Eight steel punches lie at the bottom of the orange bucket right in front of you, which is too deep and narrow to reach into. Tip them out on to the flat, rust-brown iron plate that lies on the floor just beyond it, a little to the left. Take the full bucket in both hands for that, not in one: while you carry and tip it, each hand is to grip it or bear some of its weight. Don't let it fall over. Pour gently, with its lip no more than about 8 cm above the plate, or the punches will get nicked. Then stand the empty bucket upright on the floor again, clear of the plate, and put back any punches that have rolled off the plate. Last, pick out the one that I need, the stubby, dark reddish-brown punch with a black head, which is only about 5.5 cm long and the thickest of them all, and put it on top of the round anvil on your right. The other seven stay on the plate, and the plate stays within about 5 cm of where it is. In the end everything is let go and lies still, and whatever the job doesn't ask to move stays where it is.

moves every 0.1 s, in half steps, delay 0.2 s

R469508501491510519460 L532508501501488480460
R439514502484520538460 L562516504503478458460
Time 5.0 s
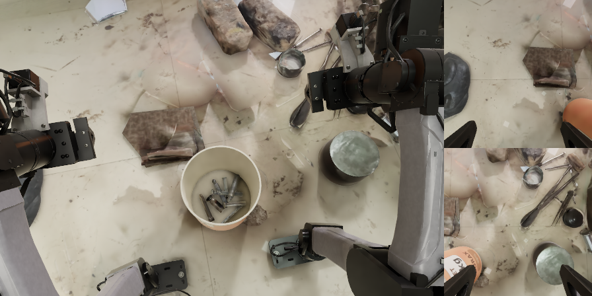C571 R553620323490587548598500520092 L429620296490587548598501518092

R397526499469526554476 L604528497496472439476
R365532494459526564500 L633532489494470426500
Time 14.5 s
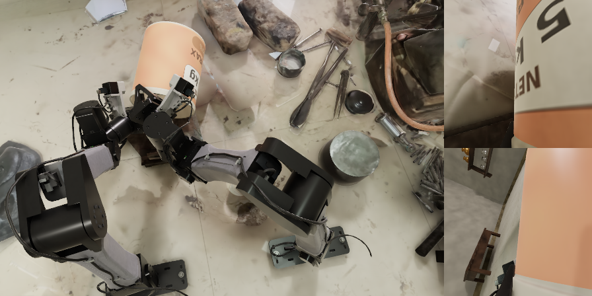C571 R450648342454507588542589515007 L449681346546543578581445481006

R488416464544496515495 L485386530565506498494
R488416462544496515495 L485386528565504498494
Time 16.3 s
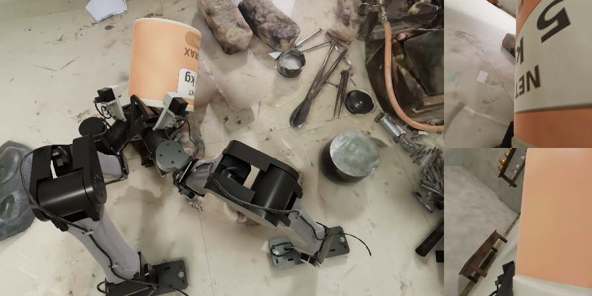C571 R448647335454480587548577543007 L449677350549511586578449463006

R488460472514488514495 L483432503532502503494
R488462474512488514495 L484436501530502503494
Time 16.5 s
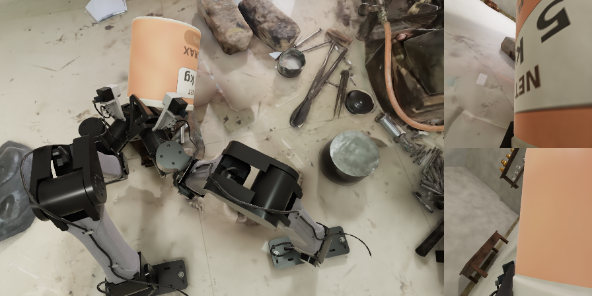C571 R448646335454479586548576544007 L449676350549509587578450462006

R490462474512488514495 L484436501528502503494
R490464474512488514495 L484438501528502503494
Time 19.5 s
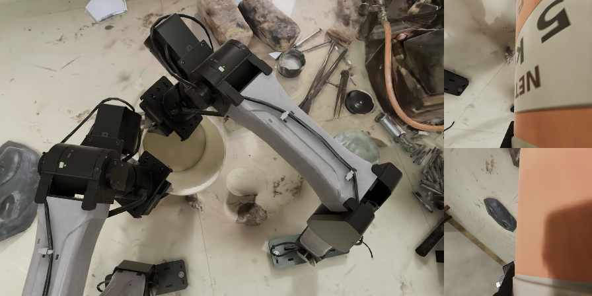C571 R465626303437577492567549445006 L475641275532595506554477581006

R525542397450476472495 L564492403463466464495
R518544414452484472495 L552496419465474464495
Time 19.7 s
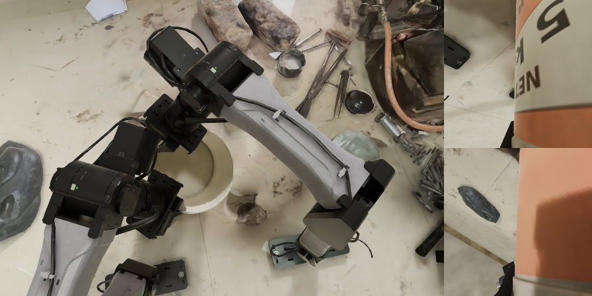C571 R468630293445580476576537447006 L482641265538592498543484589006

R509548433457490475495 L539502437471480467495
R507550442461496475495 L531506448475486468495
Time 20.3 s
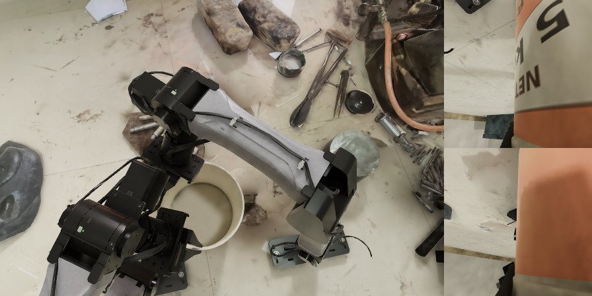C571 R470643276466579448588508454006 L490643249556581484527500596006

R500520498491508494495 L508516501504498490495
R500516500492508497495 L506516503505498493495
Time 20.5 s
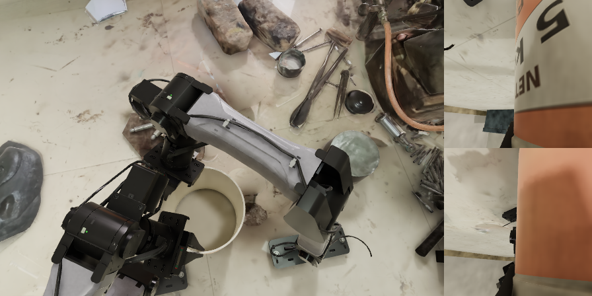C571 R471646274469578446589504454006 L490645247558579482527503596006

R500514500492508497495 L504514503505498493495
R500512502492508497495 L504514503505498495495
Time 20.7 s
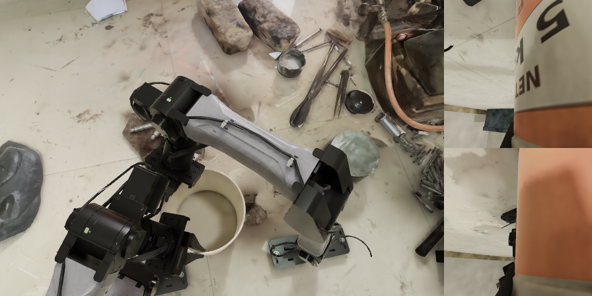C571 R471648274469578445589503454006 L491647247559578481527503596006

R500508502494508497495 L504510503507498495495
R502506502494508497495 L504510503507498495495
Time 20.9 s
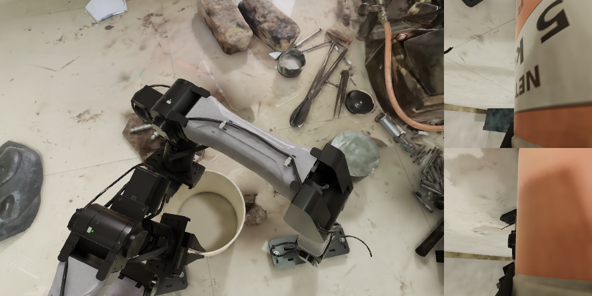C571 R471650274470577444589502454006 L491648247559578481527504596006

R502502502494508497495 L504506503507498495495
R502502502492508497495 L503506505505498495495
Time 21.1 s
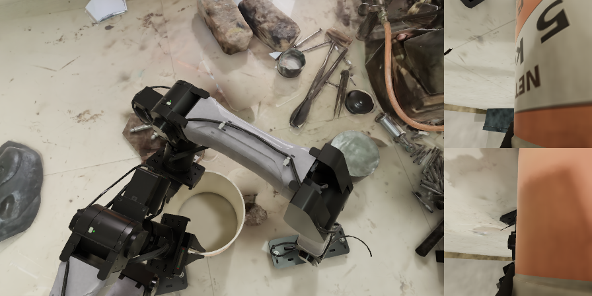C571 R471650273470577444589502454006 L491649247559578481526504596006

R502502502492508497495 L503504507505498495495
R502502502492508497495 L503504507505498495495
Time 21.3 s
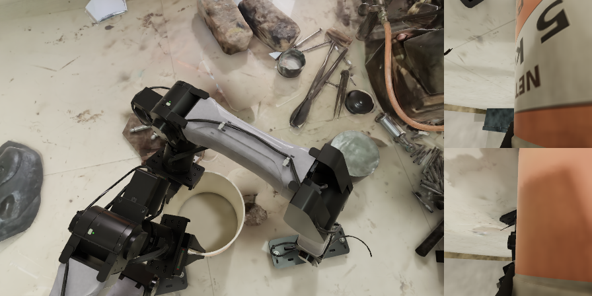C571 R471650273470577444589502455006 L491649247560578481526503596006

R502502502492508497495 L503504505505498495495
R502502502494508497495 L503504505505498495495
R502502502494508497495 L503504505505500497495
R503500505492508497495 L503504505
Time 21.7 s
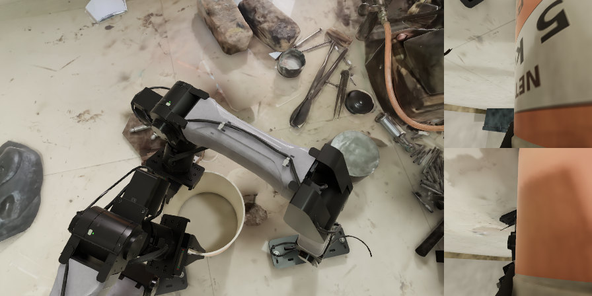C571 R471650273470577444589502455006 L491649247560578481526503597006

R503500505492508497495 L503502505
R503500505494508497495 L503502505
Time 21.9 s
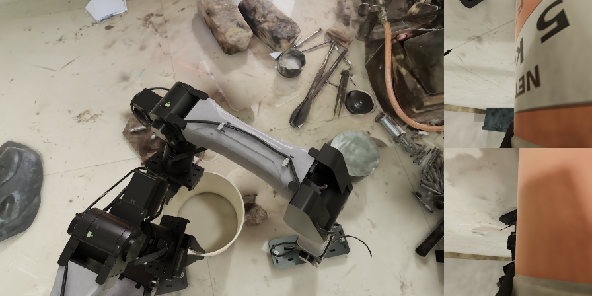C571 R470651273470577444589502455006 L491649246560578482526503597006

R503500505494508497540 L502502502502500498540
R503500505492508497540 L504502503502500498540
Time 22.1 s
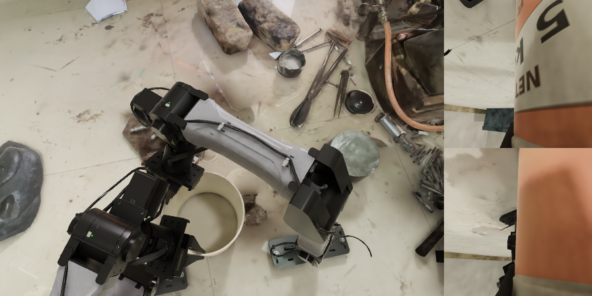C571 R470651273470577444589502455006 L491649246560578482526503597006

R503498507494508497529 L503502505502500498528
R501496506
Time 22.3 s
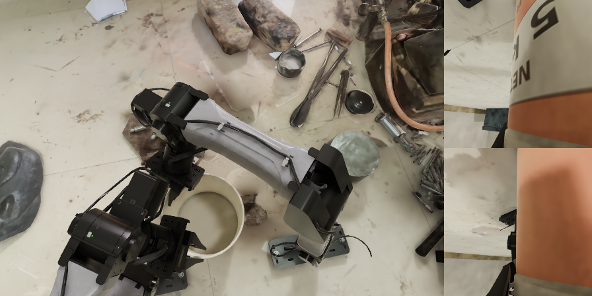C571 R471651273470577444589501454031 L491649247560578483526502597031

hold
hold
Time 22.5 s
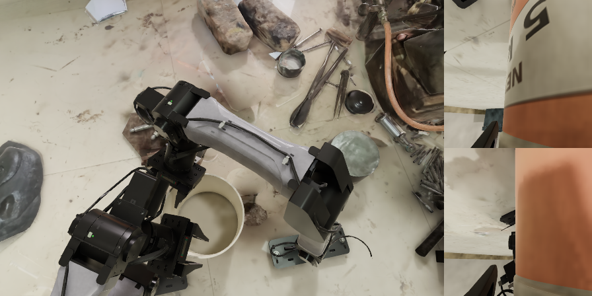C571 R471651274469576443587499451046 L491650248561578484526500597045

hold
hold
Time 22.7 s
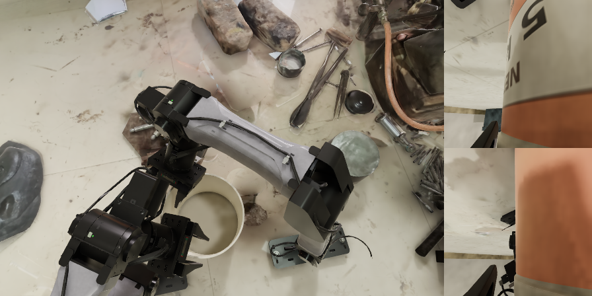C571 R471651274469576443587499451047 L491650248561578484526500597045

R499484506505490507500 L495484495515486492500
R498470512510482514500 L488470496531472485500
R498430512522482526500 L490430498550476480500
R503396509531486535500 L493400507560486479500
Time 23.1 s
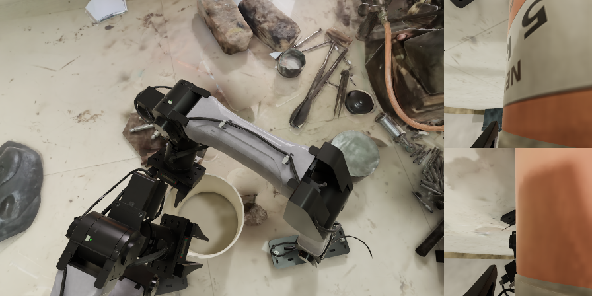C571 R471650274469576443588500452047 L491649247563577488524495597045

R507398509535488532500 L495396532560498492500
R510402516540490529500 L492398551567504501500
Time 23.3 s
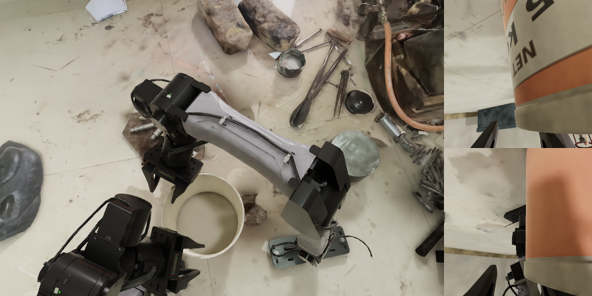C571 R469647276466576445589507455047 L490643245569573502518480596045

R502424539547490522500 L480412572573508514500
R494450562553490513500 L469422590577510527500
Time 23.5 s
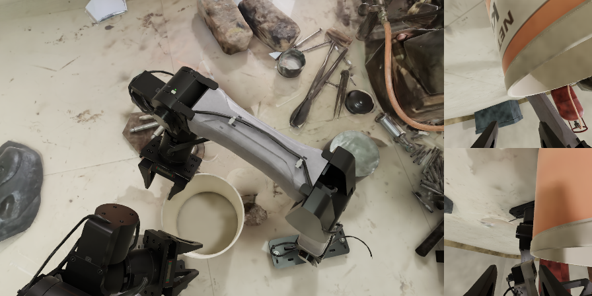C571 R468640277460576449588517457047 L489635245572569512516467593045

R488482583556490503500 L456436606577510539500
R484512599556492493500 L446448607573516548500
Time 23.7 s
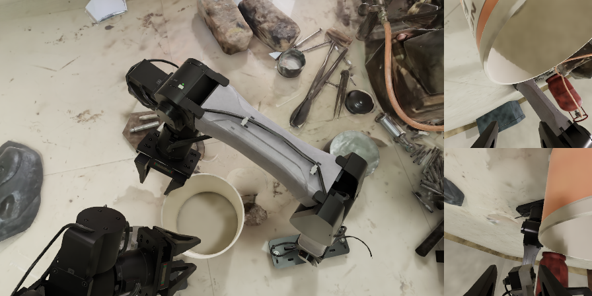C571 R467633279456578455588526460047 L489629249571567522518453587045

R483546605552492482500 L433458602570520558500
R487556607548492479500 L425462597564522565500
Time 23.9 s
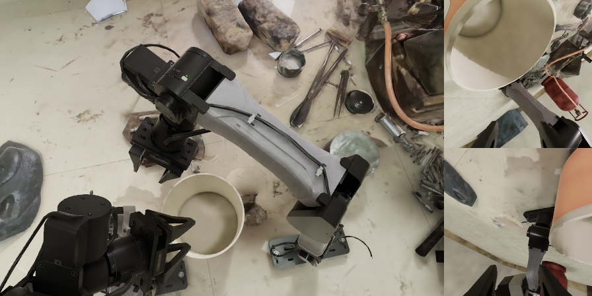C571 R465630284454581464587534464047 L486624257566567533521441578045

R491556604548492477500 L414468591559524572500
R495556603546492477500 L405472588553526575500
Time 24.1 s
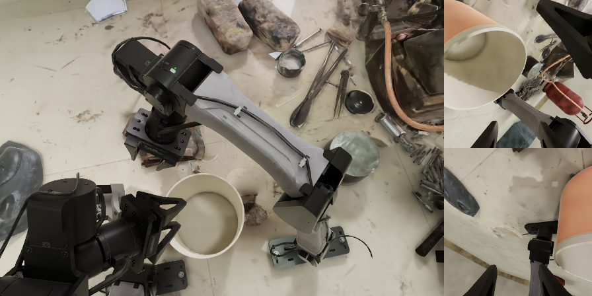C571 R462634291457586471589534468047 L481621265559569541530433568045

R498558599544490477500 L389476583546526580500
R498562599543490475500 L382480578539530583500
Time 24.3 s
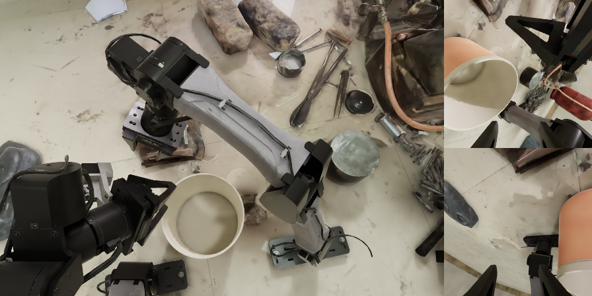C571 R461639298462589477590532472047 L476619272551571548543431558045

R502566598541490474500 L371486568531532586500
R503566596541488472500 L364488561524534587500
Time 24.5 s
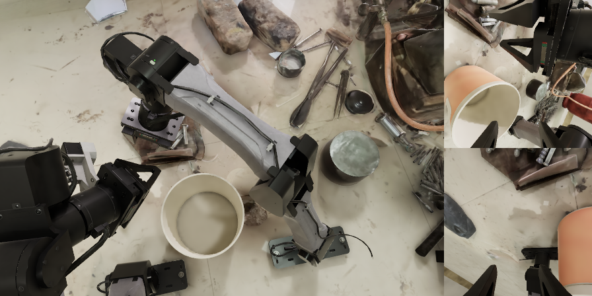C571 R459644304466593483592529475047 L468618279541574553556434550045

R505568592539488474500 L355490547516538588500
R505568594539488474500 L348492538510540589500
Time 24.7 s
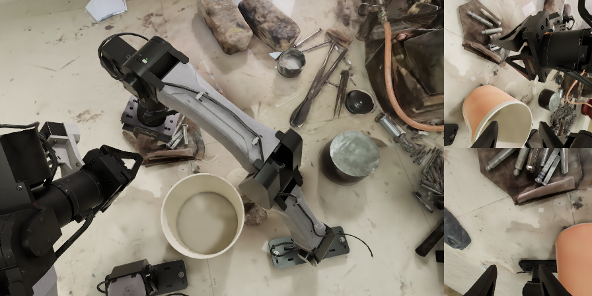C571 R458650309472595488594525478047 L459618284531577556569442543045

R506574588534490475500 L340496525500538585500
R500576587532490477500 L336498512493536582500
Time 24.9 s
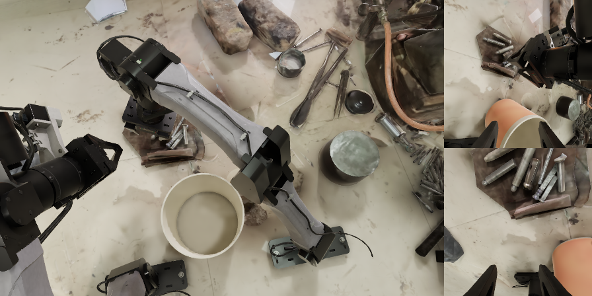C571 R458656314478597492596520481047 L448618289520580556581454537045

R498568575530490480500 L350498502489532569500
R497560566527490484500 L365502494484528558500
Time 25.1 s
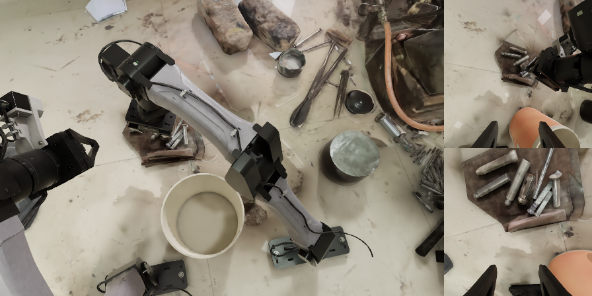C571 R459663318485599495598514483047 L436619291510583555590469531045

R500542553522492489500 L398500490487522544500
R501530545520492491500 L421496487488516537500
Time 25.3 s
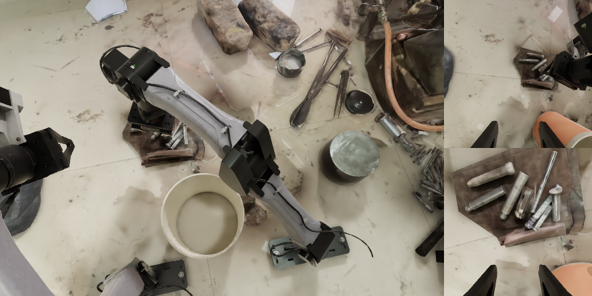C571 R459669321490599497598510485047 L425620292502585553595482526045

R502520537517494493500 L451492490492512527500
R503514533517494495500 L466490495495508519500
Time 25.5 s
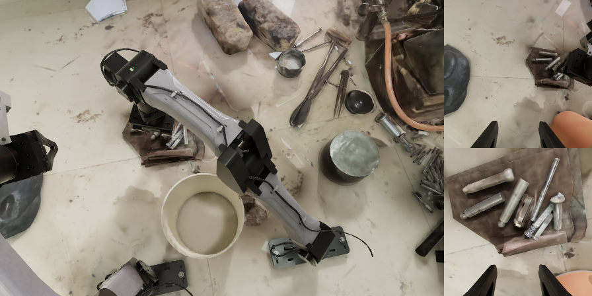C571 R458672323491600498599508486047 L418621291497586550597491522045

R503506531517494495500 L476492496496504513500
R503504531517494495500 L478492496496500512500
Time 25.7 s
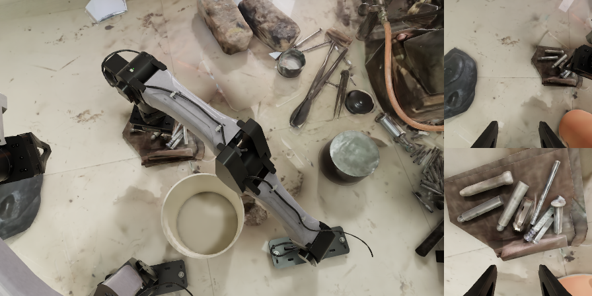C571 R458674324492600498599507486047 L415621291495587549598495519045

R505502529517496495500 L478492496498498512500
R503502529517496495500 L478492496498498510500
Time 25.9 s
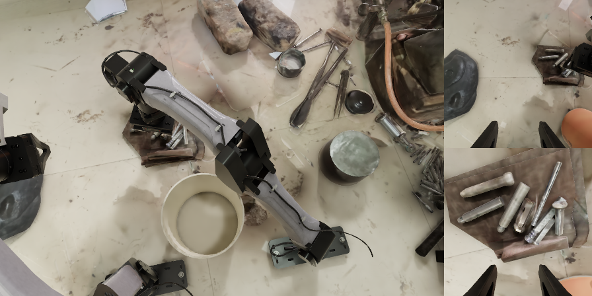C571 R458674324492600498599507486047 L415621290495587549598496518045

R502502525515496496500 L482492497499498508500
R503502517511496496500 L486494500499500506500
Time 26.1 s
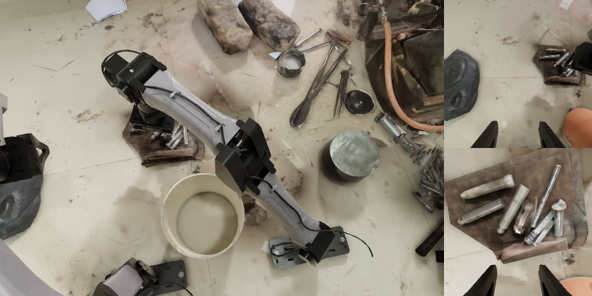C571 R458674325493600500599507487047 L414620290493587549598498518045

R502502511507498497500 L494498501
R503502505
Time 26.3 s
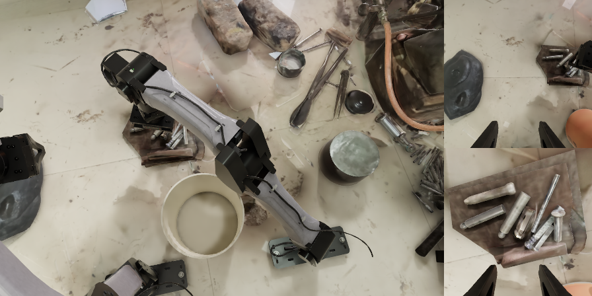C571 R458674326493600504599507488047 L413620290491587549598500518045

hold
hold
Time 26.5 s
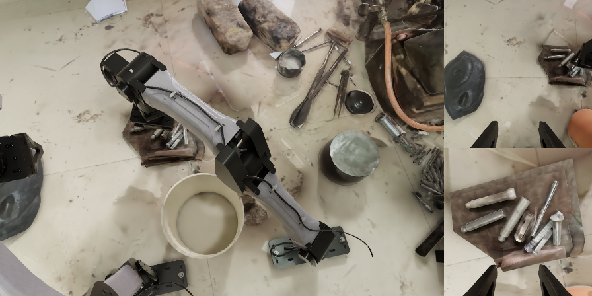C571 R459674328494600506599507489047 L412620290491587548598501518045

hold
hold
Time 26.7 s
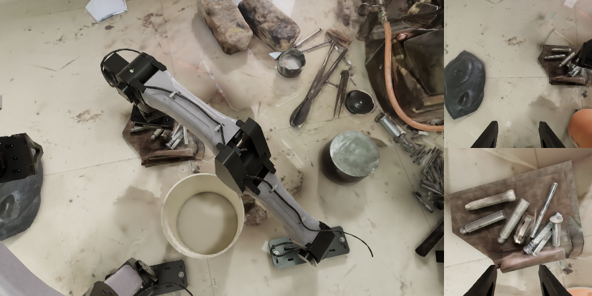C571 R459675328495600506599506489047 L412620290490587548598501518045

hold
R479496515501526516475
R458494534507552532475
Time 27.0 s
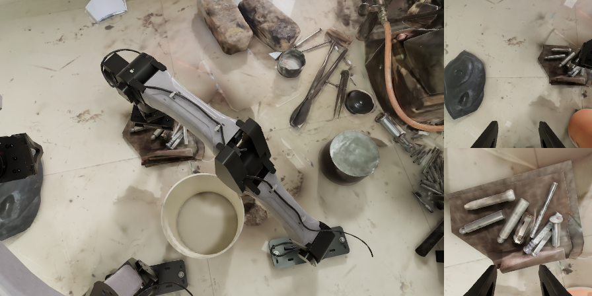C571 R459675328495600506599506489047 L412620290490587548598501518045

R475502530503564531486
R496494522499566530500
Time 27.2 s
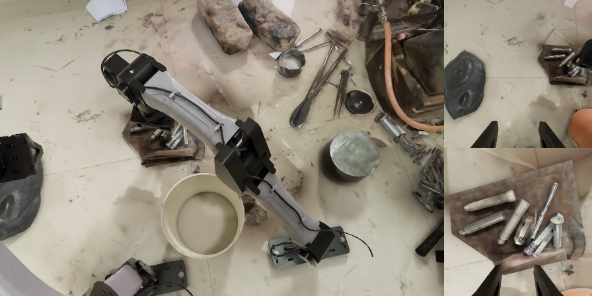C571 R458677328494600507599507486029 L412620290490587548598501518045

R505478509498548524500
R501468506501534520500
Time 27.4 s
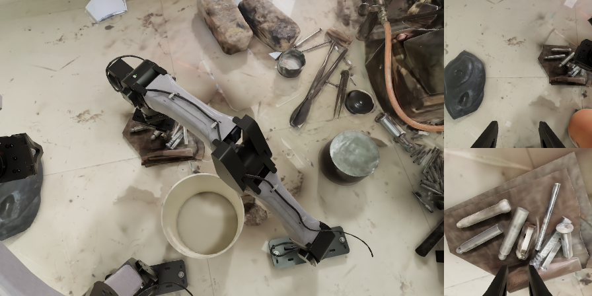C571 R459683330494600507596508471022 L412620290490587548598501518045

R483470505501520518500
R480482499500512514500
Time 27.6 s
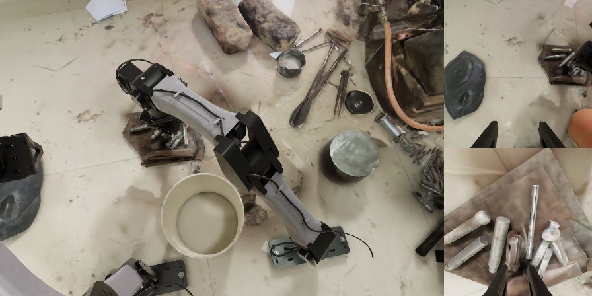C571 R462685331494600506591508460022 L412620290490587548598501518045

R482488497498506510500
R485496495495504507500
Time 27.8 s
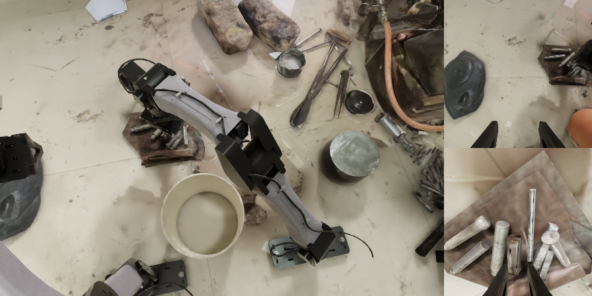C571 R462686331493599507590509457022 L412620290490587548598501518045

R489502492493502503500
R493508493494502501500
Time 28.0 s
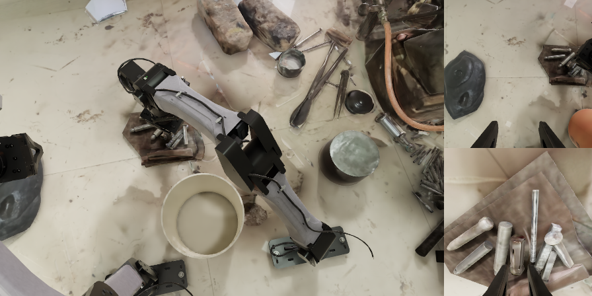C571 R461686332492599508589510457022 L412620290490587548598501518045

R491512492494502501500
R491510492494502501500
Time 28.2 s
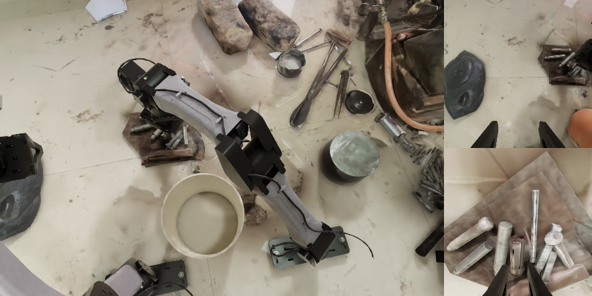C571 R461686332492599508589510456022 L412620290490587548598501518045

R491506492493502503500
R489502492493502503500
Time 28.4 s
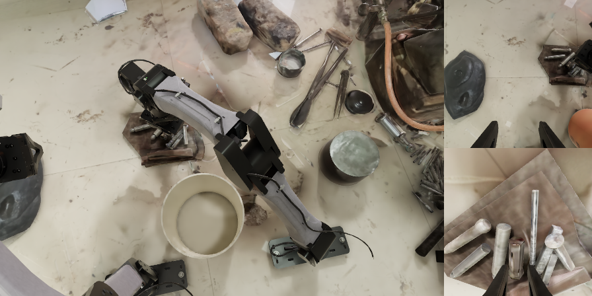C571 R462687332493600507590509456022 L412620290490587548598501518045

R489496494495502505500
R489496494495502505500
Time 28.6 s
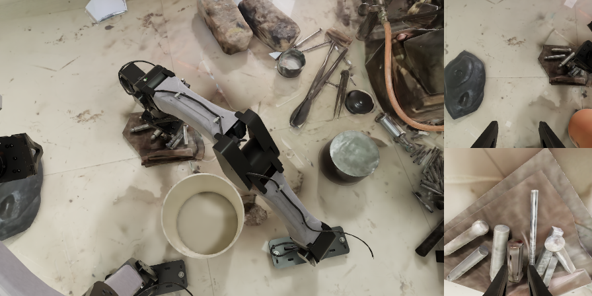C571 R462688331494600507590509456022 L412620290490587548598501518045

R489496492495502505500
R489494494495502505500
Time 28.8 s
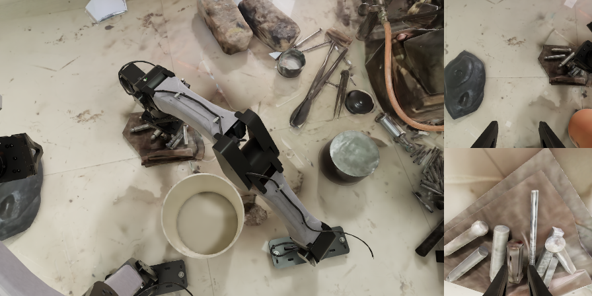C571 R462688331494600507590508456022 L412620290490587548598501518045

R491494494495502503500
R493496495
R499500492
